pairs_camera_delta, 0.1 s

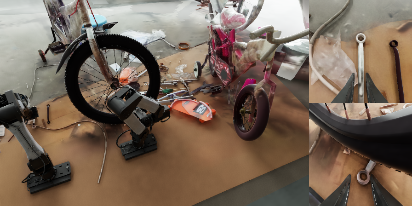R -97 132 1213, -54 31 78, 69 -37 62, 45. L -749 82 1266, -19 21 96, 93 -28 25, 26. Camera 989, 0 -69 -73

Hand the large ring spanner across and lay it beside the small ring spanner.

R: position x=+4 y=-3 z=+5 rotation rx=+1.5 ry=+0.6 rz=-0.8 grip=-19 | L: position x=+0 y=+0 z=+0 rotation rx=-0.1 ry=+0.0 rz=+0.0 grip=+1
